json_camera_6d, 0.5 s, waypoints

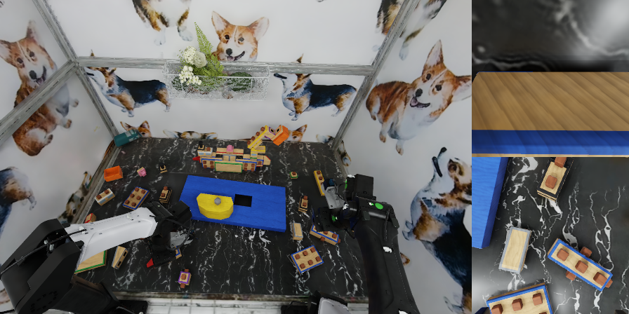R 290 202 678, -5 33 94, 99 -7 8, 77. L -256 337 727, -21 70 68, 48 68 -56, 64. Camera 803, 2 -65 -76
{"right": {"position": [0.290, 0.202, 0.678], "rotation": [-0.088, -0.943, 0.321, 0.995, -0.067, 0.076], "gripper": 0.077}, "left": {"position": [-0.256, 0.337, 0.727], "rotation": [0.853, -0.207, 0.479, 0.477, 0.681, -0.556], "gripper": 0.064}}

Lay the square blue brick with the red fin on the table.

{"right": {"position": [0.289, 0.201, 0.677], "rotation": [-0.087, -0.942, 0.324, 0.994, -0.062, 0.088], "gripper": 0.078}, "left": {"position": [-0.269, 0.347, 0.722], "rotation": [0.839, -0.148, 0.524, 0.471, 0.679, -0.563], "gripper": 0.023}}
